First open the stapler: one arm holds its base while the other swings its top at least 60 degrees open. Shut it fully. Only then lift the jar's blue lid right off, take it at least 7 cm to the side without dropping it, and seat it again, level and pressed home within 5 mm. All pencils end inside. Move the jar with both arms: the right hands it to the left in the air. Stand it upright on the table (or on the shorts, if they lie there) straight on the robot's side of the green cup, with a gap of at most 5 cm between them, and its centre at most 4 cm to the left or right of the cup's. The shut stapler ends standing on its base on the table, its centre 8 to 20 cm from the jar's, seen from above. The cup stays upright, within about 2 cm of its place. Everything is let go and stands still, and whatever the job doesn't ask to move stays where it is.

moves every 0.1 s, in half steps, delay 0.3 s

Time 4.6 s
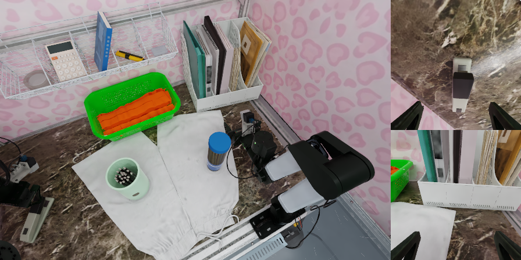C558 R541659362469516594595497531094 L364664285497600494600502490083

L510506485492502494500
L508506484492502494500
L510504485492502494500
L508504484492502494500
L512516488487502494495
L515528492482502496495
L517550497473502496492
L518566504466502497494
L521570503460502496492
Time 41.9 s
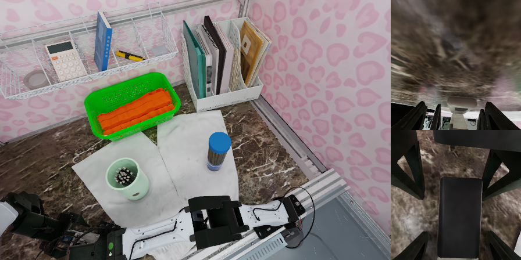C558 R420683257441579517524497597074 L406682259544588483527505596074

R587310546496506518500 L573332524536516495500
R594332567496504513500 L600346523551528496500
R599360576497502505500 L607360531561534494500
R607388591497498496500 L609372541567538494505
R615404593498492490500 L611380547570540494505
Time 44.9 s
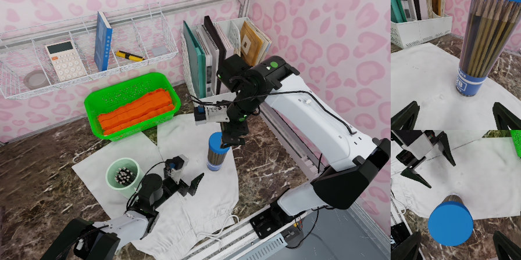C558 R520627326468595497494501600091 L502662317570520569571492430093

R496482498499502506500 L529448490521520493500
R496486498499502506500 L529452490519520493500
R499494497 L529454490519520493500
R499494497 L529454490519518493500
R501494498 L528454491519518493500
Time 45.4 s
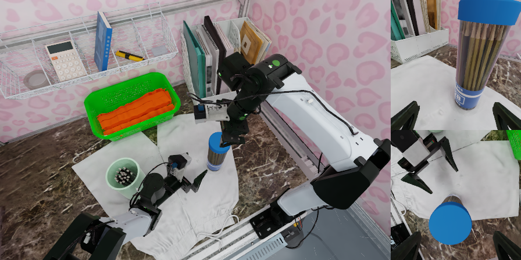C558 R519626326466594498494500600091 L503659317571515569570495429093

R501494498 L527456491519518493500
R501494498 L527458491516518494500
R501494498 L527458491516518494500
R500494500 L527458491516518494500
R500496500 L527458491516518494500
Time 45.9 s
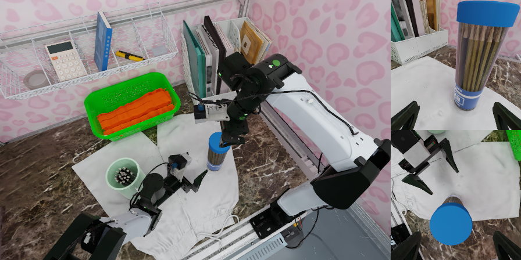C558 R519626326466594497494500600091 L504659317571514569570495429093

R500496500 L527458491516518494500
R500496500 L527458491516518494500
R500496500 L527458491516518494500
R500496500 L525462490516516494500
R500496500 L519472489511514496500
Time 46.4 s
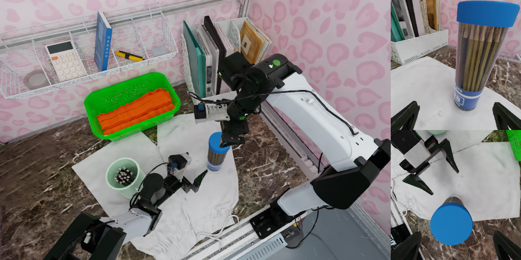C558 R519625326465594497494501600091 L504659317572513569570496428093

R500496500 L513484491507510499500
L508492493503508499500
L507492495503506499500
L506492496
L506492496
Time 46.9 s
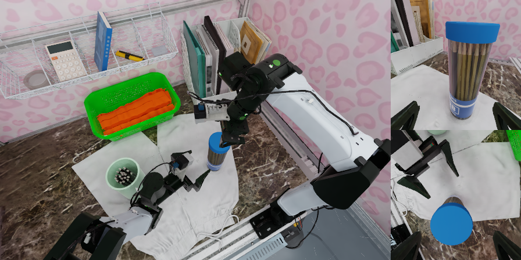C558 R519625326465594497494501600091 L506655317575509565566499424093

L504492497
L504494495
L504494495
L504494497
L504494495
L504494497
L504494497
L504494497
L504494497
L504494497
L504494497
L503496499
L501496498
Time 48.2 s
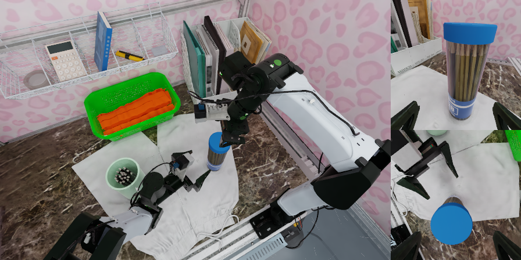C558 R519625326465594497494501600091 L507654317576508564564499424093

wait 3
R503508495 L511502501
R503516490 L521506501
R504536487 L540518508
R503554488 L552530516
R500560496 L549538528
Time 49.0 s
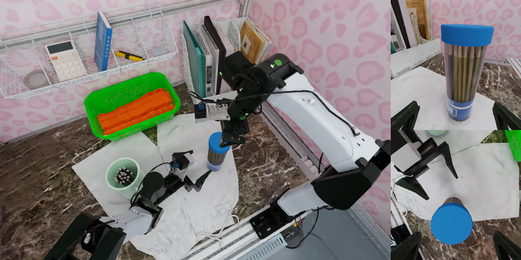C558 R519625325465594497494501600091 L508654316577507563563499422093

R496554505 L537536533497492501500
R493544510 L523526535498492499500
R493530510 L510518525498492499500
R492518507 L507518521497492501500
R493510505 L509518518497492501500
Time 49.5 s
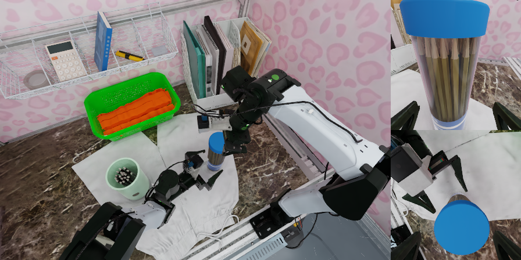C558 R521634322466594496495503600091 L519659320579507561561500421093

R496508503 L511518519497494501500
R497510501 L510522516496494500500
R498510499 L508524515495494502500
R498510499 L508524515495494502500
R500510500 L510524516495494502500
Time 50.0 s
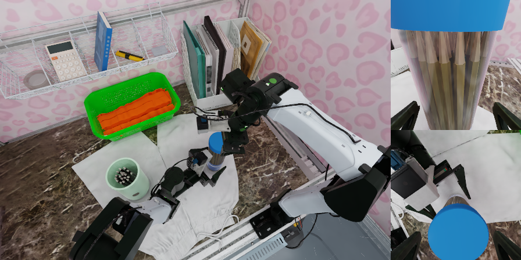C558 R521635323465594497495501600091 L522660322579506561562500421093

R500512500 L506522512495494502500
R500510500 L500522509495494502500
R497508501 L497522507495496502500
R498508499 L497520507495496502500
R498508499 L497518505495496502500
